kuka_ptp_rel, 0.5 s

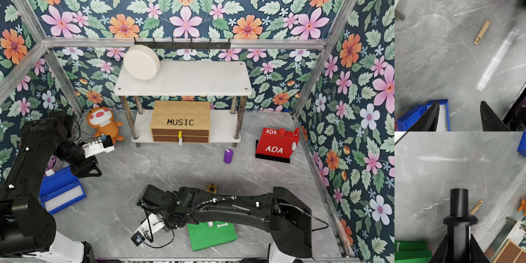R joints 72 97 72 -36 9 -68, 153 84 122, 28 40 -87, 59 64 49, 24. L joints 11 87 84 -82 20 69, 281 299 198, 12 -30 -95, -87 -49 5, 52. Camera -130 -44 883, 64 -1 -76, 0 -100 1

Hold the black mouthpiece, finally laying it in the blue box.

R: PTP_REL {A1 -13.37, A2 -12.46, A3 -9.52, A4 9.85, A5 -6.74, A6 -14.27}
R: GRIP(13.3)
L: PTP_REL {A1 -17.66, A2 -2.09, A3 -0.37, A4 4.71, A5 11.06, A6 -17.39}
L: GRIP(51.7)
